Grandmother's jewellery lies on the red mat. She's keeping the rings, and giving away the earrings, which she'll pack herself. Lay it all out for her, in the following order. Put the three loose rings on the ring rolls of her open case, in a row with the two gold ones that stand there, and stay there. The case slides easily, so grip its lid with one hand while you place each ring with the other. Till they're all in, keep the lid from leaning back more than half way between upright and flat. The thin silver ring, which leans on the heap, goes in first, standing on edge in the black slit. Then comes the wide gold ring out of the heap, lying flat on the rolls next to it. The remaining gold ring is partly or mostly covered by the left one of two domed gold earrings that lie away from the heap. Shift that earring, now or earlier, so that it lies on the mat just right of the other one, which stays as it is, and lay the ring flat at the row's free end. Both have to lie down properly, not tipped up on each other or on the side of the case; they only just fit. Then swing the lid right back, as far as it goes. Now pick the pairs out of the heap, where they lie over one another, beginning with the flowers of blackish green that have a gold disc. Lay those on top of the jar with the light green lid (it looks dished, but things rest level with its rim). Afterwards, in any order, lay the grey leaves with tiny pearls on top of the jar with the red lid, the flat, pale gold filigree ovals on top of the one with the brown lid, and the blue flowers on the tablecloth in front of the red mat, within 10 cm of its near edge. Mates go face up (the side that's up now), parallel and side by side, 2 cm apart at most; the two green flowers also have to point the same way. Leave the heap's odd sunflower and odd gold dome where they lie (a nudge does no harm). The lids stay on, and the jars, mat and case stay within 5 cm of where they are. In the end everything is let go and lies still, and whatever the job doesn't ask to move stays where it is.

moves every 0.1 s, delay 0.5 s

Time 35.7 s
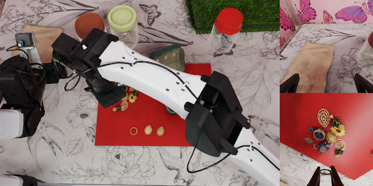C568 R472664317497600506553506415020 L425654347489538592599507509095

R498501499
hold
hold
hold
hold
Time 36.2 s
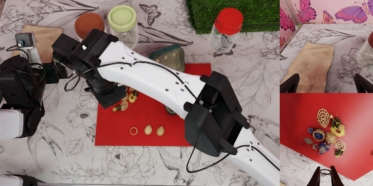C568 R472665317497600505553506415020 L425654347489538592599507509095

hold
R502482498507495502500
R503464495513491504500
R509463489519484501500
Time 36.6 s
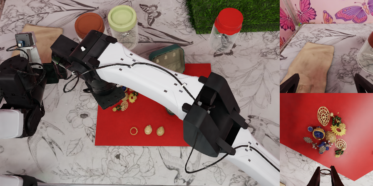C568 R471665316497600505554506416020 L425654347489538592599507509095

R508459489524479502500
R507462491527476501500
R507470495528475500500
R506473500529475500500
R507472503530475500500
R508468509530475500500
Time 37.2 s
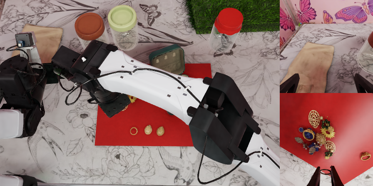C568 R475664311502599511562508422020 L425654347489538592599507509095

R508466513530475501500
R510467518530476501500 L505495496498505499461
R511468520529476501500 L510490492496509498461
R510469520529475501500 L518484487494516497481
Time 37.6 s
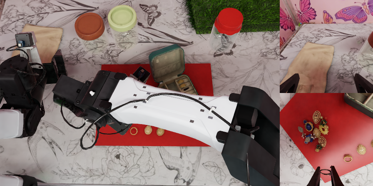C568 R481659303501594534583518447020 L425654347489538592599507509095

R509467519529475501500 L522484485491521496500
R508466519529475501500 L526489483487524496500
R507465519530475502500 L530493482485527496500
R505467518528475503500 L534497479484528495500
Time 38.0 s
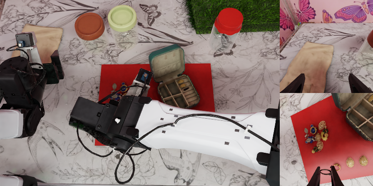C568 R488656304495584554594521474020 L427653347493539592600506506056

R505469517526475505500 L536499478483528495500
R504470519525478507500 L541504479482529494500
R503472517524479509500 L543507481482529494500
R502473516523479511500 L545505482483528494500
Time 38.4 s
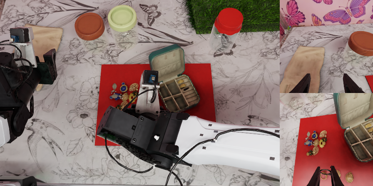C568 R495654305483573567598518506020 L432645343511543590599502486056

R502472515523479513500 L546504482483528494500
R502469514523478514500 L548500482485528494500
R501465513524478515500 L547497482486528493500
R500469512522479513500 L546497482486528493500
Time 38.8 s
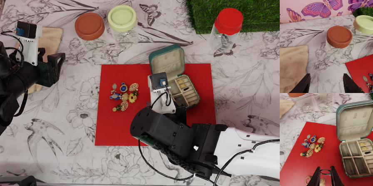C568 R502653308470561574595510530020 L441642339535553577592495462056

R501475510520481511500 L545496481486527493500
R502482509515487509500 L545498482487525493500
R505491508511491506500 L545500483487524494500
R507495508507496504500 L544504489490520494500
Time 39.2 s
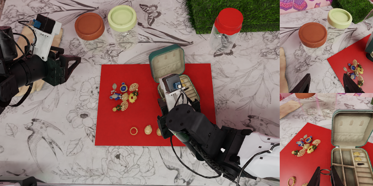C568 R508656311459552575589507545020 L452642337552560561581486444056

R510498509505499503500 L543506495494517495500
R514500511503503502500 L542510497495513495500
R518503512503505500500 L541510500496512495500
R519502512503506500500 L541509504496510495500
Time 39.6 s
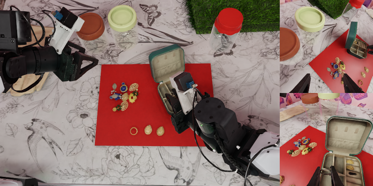C568 R513658316448544574583503556020 L467640334569563536562474426056

R518502510502505501500 L541508506496509495500
R515500509503504502500 L537506506497508495500
R513498508503504502500 L532505505497507495500
R505493509504502503500 L520502503498505496500
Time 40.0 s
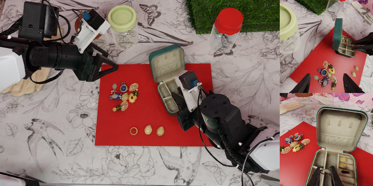C568 R517662318451546574584501554020 L478644332574563522551468420056

R501490512505502503500 L512499502498503497500
R500491511504502503500 L506497500498502497500
R499492510504501503500 L505497500498502497500
R500491507504501503500 L505498499498502497500
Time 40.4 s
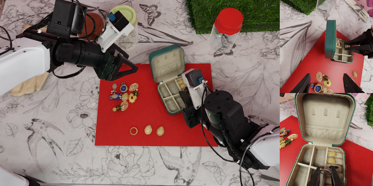C568 R522666321457550575587500549020 L490648333577562513542465417056

R500491505504500503500 L505499499498502498500
R500491505504500503500 L504499499
R500491505504500503500 L503500498
R500491505504500503500 L501500497
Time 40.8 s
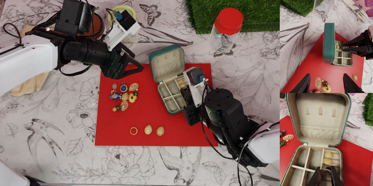C568 R523667322459550576588500548020 L492649334578562511540464416056

R500491505504500503500 L500501497
R500491504503500503500 L500502498
R499491502503500503500
R498492501503499502500
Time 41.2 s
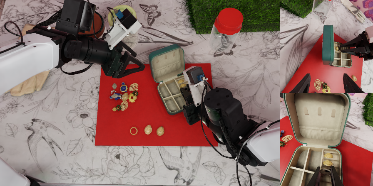C568 R523667323459550576588500547020 L493648334579560510539463416056

R498493500502499502500
R499495499
R500497499
R500498499
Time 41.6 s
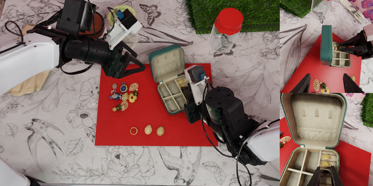C568 R524667324460549577589499546020 L494648334579560509538462416056

R500497499
R500498500
hold
hold
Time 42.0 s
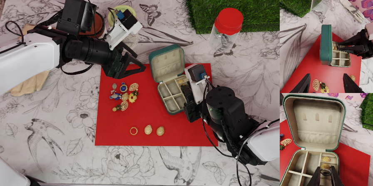C568 R523666324459547578588500547020 L494648333579560508538462416056

hold
hold
L503505503501499501492
L508511505502498503492
L514515507503498503495
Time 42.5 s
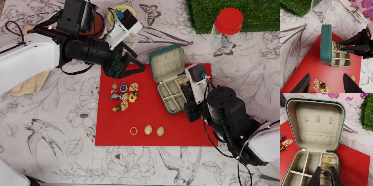C568 R523665324458547578588500547020 L494648333579560508538462416056

L516516509504498503500
L511511509504498502500
L509509509504498501500
L509506509504498500500
L509506509503498500500
L509506507503498500500
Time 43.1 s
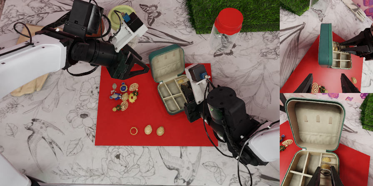C568 R523665324459547578588500547020 L497651333578562508538462416048

L507504508503498500500
L507502508504498500500
L505501508503498500500
L503500507503498500500
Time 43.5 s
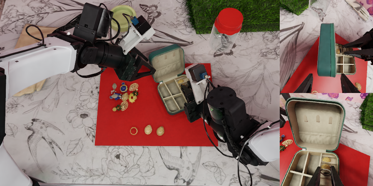C568 R523665324459547578588500547020 L501655334578562508539463415048

L501499507503498500500
L502497505503499499500
L503496503502501498500
L502496502502501498463
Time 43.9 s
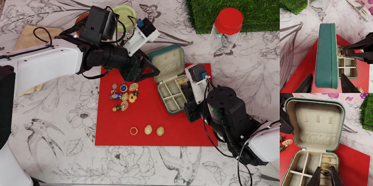C568 R523665324459547578588500547020 L503657334577563509539463416048

L502496502502501498463
L502496502502500498482
L502496502502500498489
L502496502502501498489
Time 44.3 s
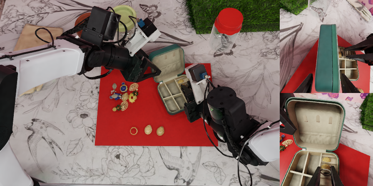C568 R523665324459547578588500547020 L504657334578562509539463416048

L502496502502501498489
L502496502
L502495502
L502496502
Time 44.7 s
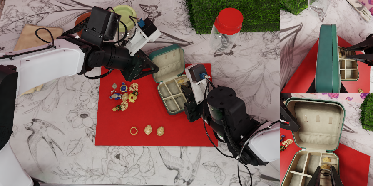C568 R523665324459547578588500547020 L504657334578562509539463416023

L501496501
L501497501
L500498501
L500498501
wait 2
R501501500
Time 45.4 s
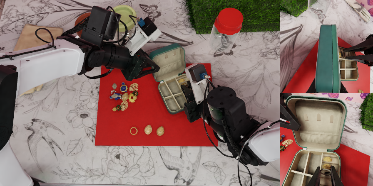C568 R523665324459547578588500547020 L504657335578561509539464415023

R502502501500501499500 L500500500
R502503501
R503503502 L501501500
R502502502
hold
R499498501
R499497501
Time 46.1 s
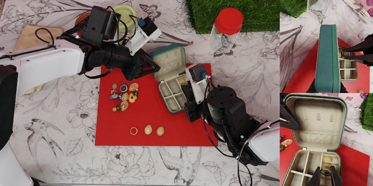C568 R523665324459547578588500547020 L505656335579561509538464415023

R499497501
R499497501
R499498501
R499498500
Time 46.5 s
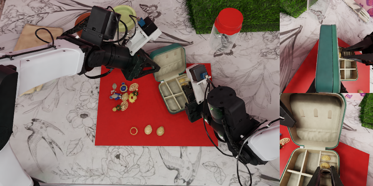C568 R524666325460548578589500546020 L505656335579561509538464415023

hold
hold
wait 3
R501500500499501500500
R501500500
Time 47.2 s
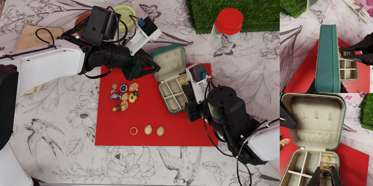C568 R524666325460547578589500546020 L505657335579561509538464415023

R501501500
R502502500
R502503500499501499500
R501504500
R501505500
R501506500498501499500
R501506500
R501506500498501499500
R501506501
R501505501
R500500500500500500500
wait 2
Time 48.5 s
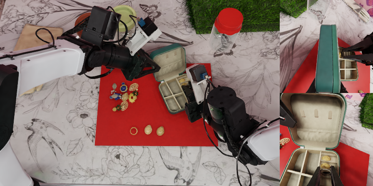C568 R524667325460548578589499546020 L505657335579561509538464415023

hold
R500500500500500500514
R500500500500500500506
hold
R502502500
R502502500
R502502500
R501502500
hold
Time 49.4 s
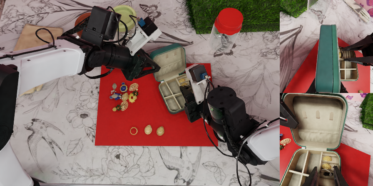C568 R524666325459547578588500547026 L505657335579561509538464415023

hold
R500494501501500501500
R499486501503500503500
R499482501504500504500
R499478501505500505500
R502480495504499504500
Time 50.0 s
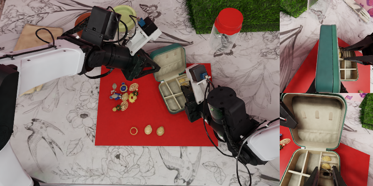C568 R524666325459547578589500546026 L505657335579561509538464415023

R504484489503499503500
R504488489502499502500
R500489490503498503500
R497489491503498503500
R495488490503497503500
R494482493504498505500
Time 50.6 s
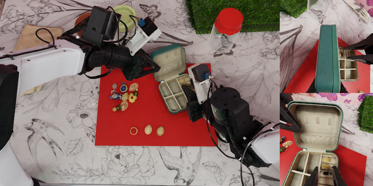C568 R525663324458544579589500546026 L505657335579561509538464415023

R495483496504498505500
R497488498503499503500
R497491499502499503500
R494490502502499503500
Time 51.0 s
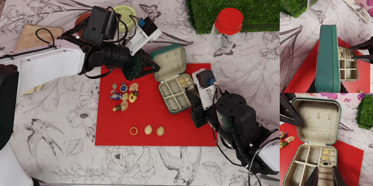C568 R526663320458545579588500548026 L505657335579561509538464415023

R492489504503499503500
R490488506503499503500
R490488506503499503500
R491488506503499503500
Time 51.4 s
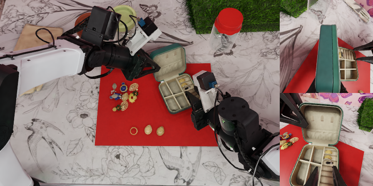C568 R526661319456543579588500548026 L505657335579561509538464415023

R492490505502500503500
R493491504502500503500
R492491504502499503500
R492491504502499503500
R493492504502499503500
R495494502
